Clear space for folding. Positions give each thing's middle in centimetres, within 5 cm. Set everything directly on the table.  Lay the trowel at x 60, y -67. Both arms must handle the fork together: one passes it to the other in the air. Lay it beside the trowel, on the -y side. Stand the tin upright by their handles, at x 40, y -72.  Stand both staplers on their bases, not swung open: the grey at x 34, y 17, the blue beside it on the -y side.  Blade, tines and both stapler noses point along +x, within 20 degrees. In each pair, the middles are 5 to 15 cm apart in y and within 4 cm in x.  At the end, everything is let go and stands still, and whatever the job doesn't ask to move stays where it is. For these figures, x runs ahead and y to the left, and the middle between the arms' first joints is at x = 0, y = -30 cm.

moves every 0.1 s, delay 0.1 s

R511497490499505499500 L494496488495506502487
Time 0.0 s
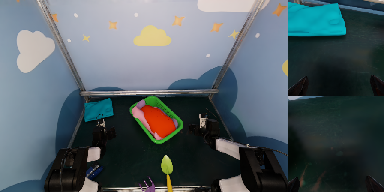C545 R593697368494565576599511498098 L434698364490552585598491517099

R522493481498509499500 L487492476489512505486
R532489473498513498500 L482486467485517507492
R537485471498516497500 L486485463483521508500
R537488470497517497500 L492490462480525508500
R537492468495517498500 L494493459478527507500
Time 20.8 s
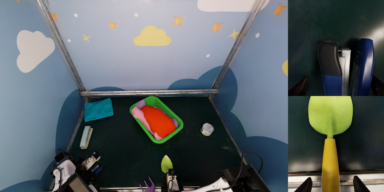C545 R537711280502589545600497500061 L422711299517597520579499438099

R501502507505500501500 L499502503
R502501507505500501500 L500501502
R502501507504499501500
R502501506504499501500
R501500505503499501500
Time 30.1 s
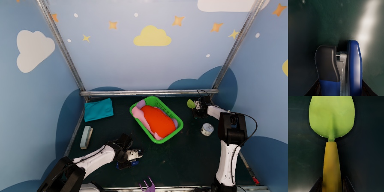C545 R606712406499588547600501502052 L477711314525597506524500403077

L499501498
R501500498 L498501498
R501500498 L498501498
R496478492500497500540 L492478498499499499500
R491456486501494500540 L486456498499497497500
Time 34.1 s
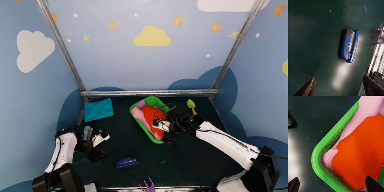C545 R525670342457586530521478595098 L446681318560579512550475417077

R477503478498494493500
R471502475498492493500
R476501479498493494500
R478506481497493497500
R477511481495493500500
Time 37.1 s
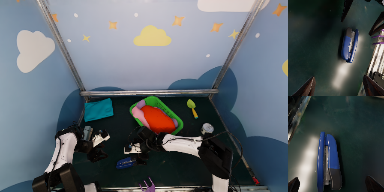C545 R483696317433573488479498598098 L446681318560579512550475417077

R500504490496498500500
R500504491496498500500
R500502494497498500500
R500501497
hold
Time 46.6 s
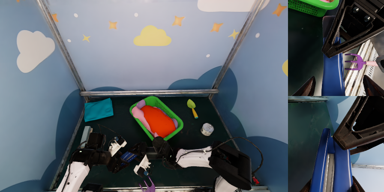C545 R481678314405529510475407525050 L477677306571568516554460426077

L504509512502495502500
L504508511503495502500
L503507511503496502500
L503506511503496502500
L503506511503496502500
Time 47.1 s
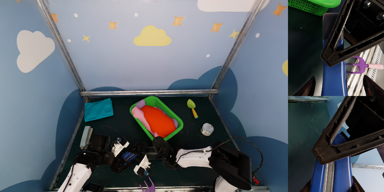C545 R481678314405529510475407525050 L479681307571568517556460427077

L502505509503497502500
L500503509503497501500
L499501510503497501500
L498500509503497501500
L498500508503498501500
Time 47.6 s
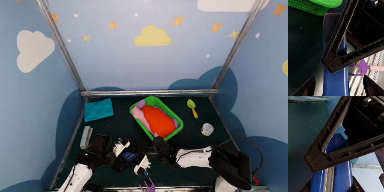C545 R481678314405529510475407525050 L480682307571569517556460428077

L498501507503498502500
L499501506502498502460
L499501504501498501460
L499501503501499501460
L500500501500500500463
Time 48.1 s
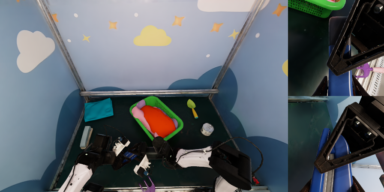C545 R481678315405529511475407525050 L480682309570569520558462428037

L499501501500500501466
L499501501500500501467
L499501501500500501467
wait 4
R499500499500500500528
R499500499500500500528
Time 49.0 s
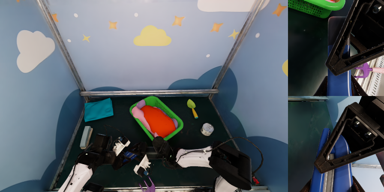C545 R482678315405529511475407525053 L480682309570569520558462428035

R499500499500500500524
R500504500 L503495499501501497490
R500507500 L505493498502502496490
R500507500 L505494498502502496490
R500507500 L504494498501502496490
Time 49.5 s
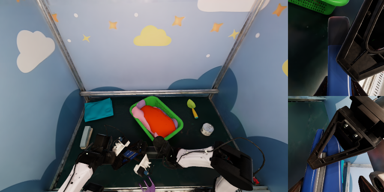C545 R482676315404527511476406524077 L479684309567571521560464429035

R514501499 L499494498501501497490
R528496497 L493493498500501497490
R540491494 L488493498
R534493494 L491493498
R527495493499498497500 L484494505502499499490
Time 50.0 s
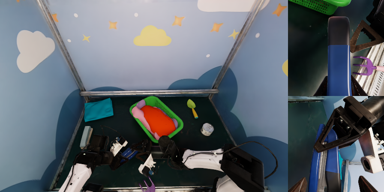C545 R489672315404525513479405524077 L476683309567571522561464430035

R523500492498498495500 L476494513503495501490
R527501492498498494500 L466496520504490502490
R522503493498498494500 L475494515505494502490
R514509494498498494500 L477498517505493503490
R508519495497498493500 L477501521505491504490
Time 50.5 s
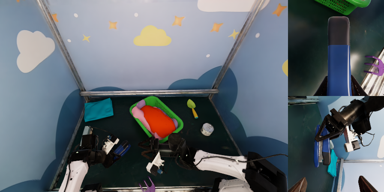C545 R496663314403521513482404523077 L465685314562572531570467437035

R506522496497499493500 L476503524505489504490
R505519497497499494500 L471507529506486506490
R505518497497499494500 L468511531506484507490
R504516497498499495500 L469513528504483507490
R503511498499500496500 L467514529504482508490
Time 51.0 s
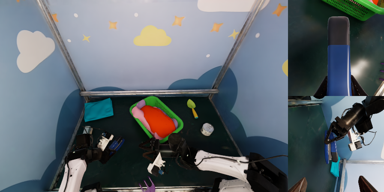C545 R497666313404525511478406524077 L455687322553572544580475446035

R502506499 L464513532505480508490
L465512531505481507490
L463512533505480508490
L461511535506479509490
L463509533507480508490
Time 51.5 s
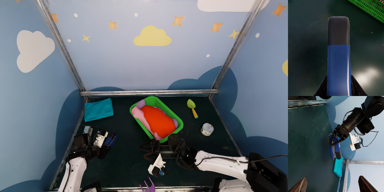C545 R498668312405529510475407525077 L444693331536575556592483464035

L460509535508478509490
L457508537509477510490
L459505536508479509490
L459507535509479509490
L461507534510480509490
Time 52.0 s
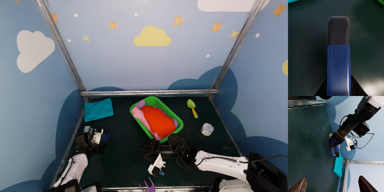C545 R498668312405529510475407525077 L434699339520575563598490481035

L467505528509484508490
L471504524509486508490
L474502523509488507490
L476503521509488507490
L479503518508490506490
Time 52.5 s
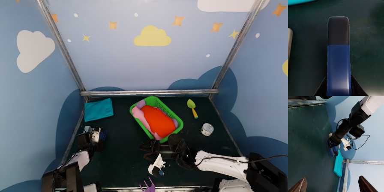C545 R498668313405529511475407525077 L427707345507574567600496495035

L482500515507491505490
L485498514507493505490
L487498513507494505490
L488501511506495504490
L489502509505495504490
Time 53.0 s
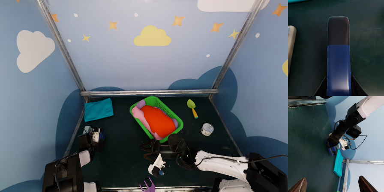C545 R498668313405529511475407525077 L425710346503573568600497498035

L489500509505495504490
L489496510506495504490
L489494510506495504490
L490494510505496504490
L490494509505496503490
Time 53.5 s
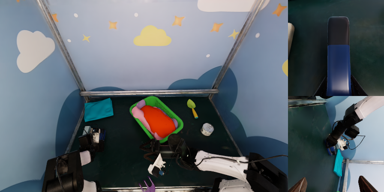C545 R498668313405529511475407525077 L425711346503572569600498498035

L490495508504496503490
L490494508504496503490
L491494507504496503490
L493495506503497502490
L495496504502497502490
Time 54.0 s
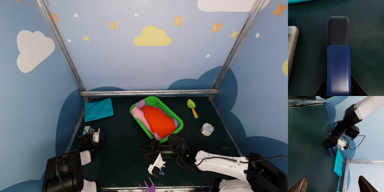C545 R498668313405529511475406525077 L423711348500571571600500500035

L497498502
hold
hold
hold
hold
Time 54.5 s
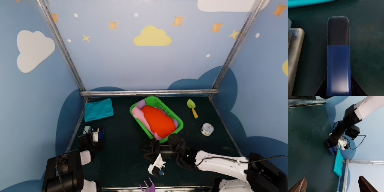C545 R498668313405529511475406525077 L422710348497570571600501503035

L502500500500501500528
L501500500500501500528
L501500500500501500524
L502503497
L503505496497501498500
L503505496497501498500
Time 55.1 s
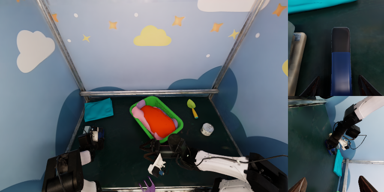C545 R498668313405529511475406525077 L422709350497568573600502503061

R508500502496504502500 L503490492497501498500
R517500504492509503500 L503475489
R523502506490512503500 L501464489
R530504509487516503500 L504462486499504500538
R533506511484519503500 L509471479496508500538
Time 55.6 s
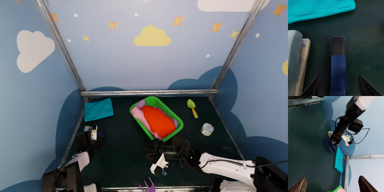C545 R503667313405526516480407532077 L422699349497566575600502502071

R537508512481521503500 L517481472493514501519
R539510512480522503500 L521483472493518501500
R540515512478522502500 L526488472493522502500
R541520511476522501500 L530492471494525502500
R541522511475522500500 L533495471495528503500
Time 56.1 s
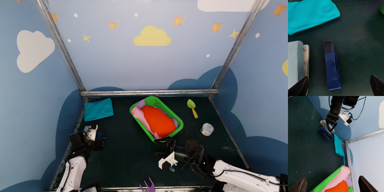C545 R517663317409522535499414550077 L428688342508567574599505485099

R541523510475522500500 L533495471495529503500
R541525510475522500500 L533493472496530503500
R542528509474522499500 L534491472497530503500
R542530509473522499500 L535492471498531503500
R542530508473522499500 L536492470498531503500
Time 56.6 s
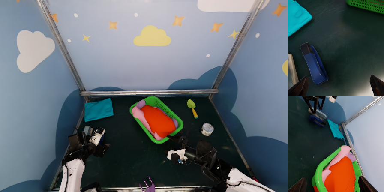C545 R532662322419525553521427566077 L438685334527571566588510453099

R542530507473522500500 L537494470497532502500
R541527507473522500500 L537495469497532501500
R541523506474521501500 L536498469496531500500
R540517506475521502500 L536501468496531500500
R540513505476520503500 L536504468495531499500
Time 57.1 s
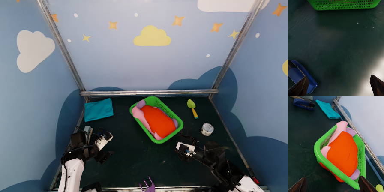C545 R548667326435538566544447573077 L450682326544573552564515425099

R538513504476520503500 L535505468495530499500
R537514502476519504500 L534505468494529498500
R535513500477517505500 L534505468495529498500
R534513500477517505500 L533504468494529498500
R533514499476516506500 L532504468494529498500
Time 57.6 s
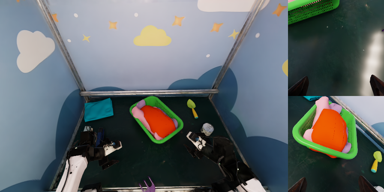C545 R565668331455550574568466565077 L462685317558576530531513406099

R531513499476516506500 L531503468494528498500
R531512498476516507500 L530503468494527498500
R530511498477516507500 L529503468494527498500
R531511498477516507500 L529503469493527499500
R530511498478516508500 L528503469493526499500
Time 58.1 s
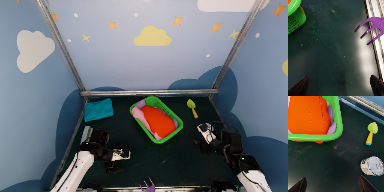C545 R581669335472565570586484549077 L474687308563578505494512401099

R530511497478516508500 L527502469493526499500
R517509495483510507500 L526503469493525500500
R505508493488504505500 L525503470493525500500
R495507491493499504500 L525503471493525501500
R494505492495498503500 L524503472493525501500
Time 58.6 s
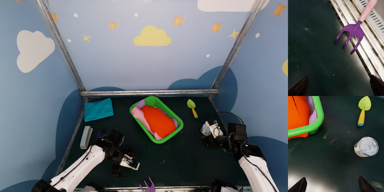C545 R592672336481576562594497533077 L486689299559578480459508409099

R495504493496498503500 L524503472494526501500
R495504494496498503500 L521503473494524501500
R495503495496498503500 L514502478494517501500
R496502497497498502500 L510501481494514501500
R498501499 L508501482494513502500
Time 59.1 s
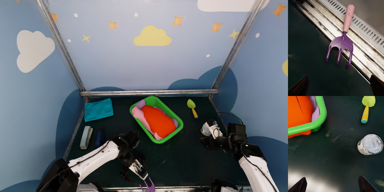C545 R590672335478578559594500534077 L496691292548579462433506426099

L508501482494513502500
L506501481493511503500
L502501483493509503500
L500501484493508503500
L500501484493507504500
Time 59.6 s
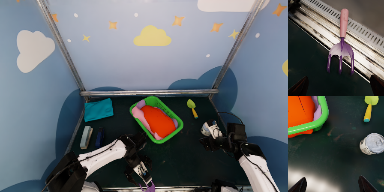C545 R590673334477578558594502535077 L502691289543579455423506437099

L500500483493508504500
L499500483493507504500
L496500485493505504500
L493500487492503505500
L492500488492502505500
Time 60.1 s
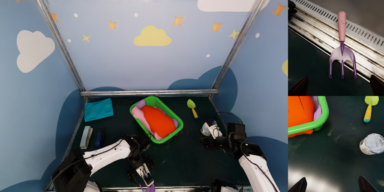C545 R590673334477579557594501535077 L504692287540578452418507443099

L492500488492501505500
L491500488493501505500
L491499488493500505500
L492499489493500504500
L494499490494500503500
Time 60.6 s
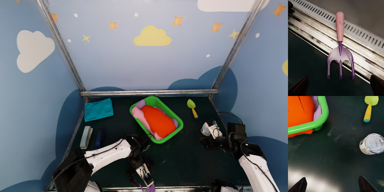C545 R590673334477579558594501535077 L503692286537578450417504444099

L496499493496500502500
L498500496
L499500498
hold
hold
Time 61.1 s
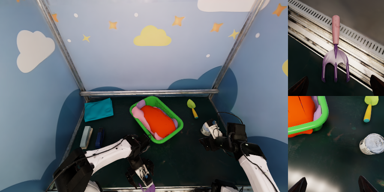C545 R590673334477579558594501535077 L502691284536577447417500444099

hold
L503515498
L506527497
L507535496
L508534499
L510524503502498498500
L510519504503498497500
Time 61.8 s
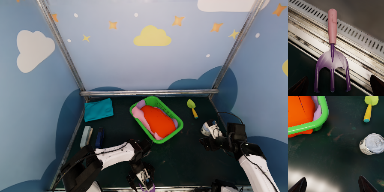C545 R590673334477579558594501535077 L503701282533576445416497445099

L509516503502498497500
L506516501502498498500
L505514501
L505513502
L505512502
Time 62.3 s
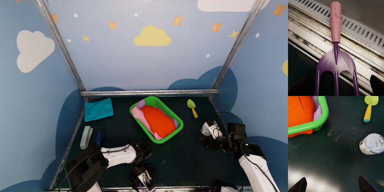C545 R590673334477579558594501535077 L505706282535577446417499445099

L504512501
L503512500
L503509501
L502506502
L502504502
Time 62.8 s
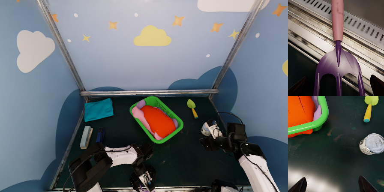C545 R590673334477579558594501535077 L506709282535577447417500445099

L501503501
L500503501
L500503501
L500503501500499500460
L500502501500499500460
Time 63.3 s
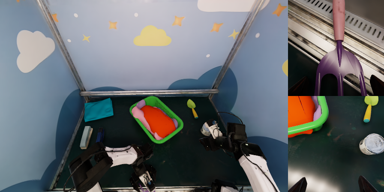C545 R590673334477578558594501535077 L506710282536577447417501444079

L500501501500499500460
L500501500500499500460
L500501500500500500460
L499501500500500500460
hold
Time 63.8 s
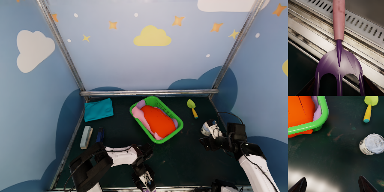C545 R590673334477578558594501535077 L507710282537577447418500443069

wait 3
R494499496503494500493 L499486502501499500490
R489499492505488500493 L498471505
R486499490505485500500 L498465506501498500490
R480501486506480501500 L503458514504492499490
R475506482505476501500 L507458519506487498490
R472508478505473502500 L508461523507482498490
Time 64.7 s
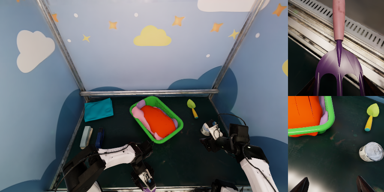C545 R588669334471573562588495547071 L506703283539577449420501440069

R470508475505471502500 L511463526508478499490
R469508474504470502500 L513467530510475499490
R467509473504469502500 L517468533511473498490
R467509472504469503500 L519468536513471496490
R467509471504469503500 L521468537513470495490
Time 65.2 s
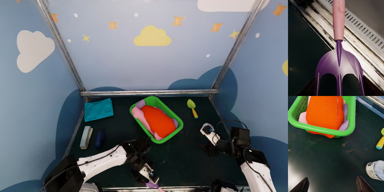C545 R580668329454567558569487571071 L508693290550580466438506422069

R467507470504469503500 L521467538514470495490
R468507470504469503500 L521467537514470495490
R468506470504469504500 L521466538515470494490
R467505469504469504500 L522462540516469493490
R474506474501476505500 L519465535514476492490
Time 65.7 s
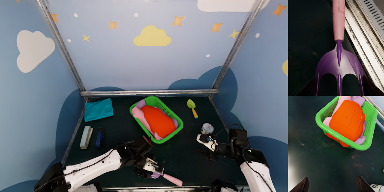C545 R571668322436562546538474589071 L513687299555583494468515406069

R476504475501478505500 L519462536514477491490
R478504476500480505500 L520460535515479491490
R477503476499481504500 L521457534515480490490
R481502478498485505500 L520458530514484489490
R483501479498486505500 L517462527513486490490
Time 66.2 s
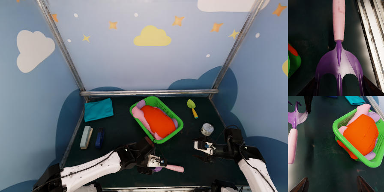C545 R566668318429560536519468593071 L515684304554584510486521403069

R484501480497487505500 L516464524512489490490
R484501480497487505500 L516463522512490490490
R484500480497487505500 L517462523512491490490
R485499481497488504500 L517462522512491490490
R487499482496490504500 L517464521511492490490
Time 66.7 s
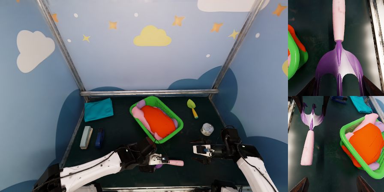C545 R562668315424559527505463593071 L516682307552583519495525403069

R488499483496491505500 L515466519511494490490
R489499484496492505500 L515468517510495490490
R490499484495494505500 L515468517510496490490
R491499485494495505500 L515468516509497490490
R492499486493497505500 L515469516509497490490
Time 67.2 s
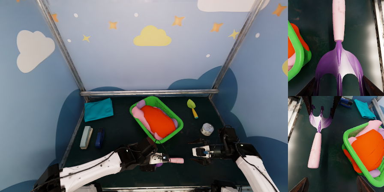C545 R561668314423559524499461592071 L516681308552582523498527404069

R492499486493497505500 L513471513508497491490
R493499486493497505500 L509479509506498493490
R494500488493498504500 L504487505504499496490
R496500491495499503500 L501494502
R498501495497499502500
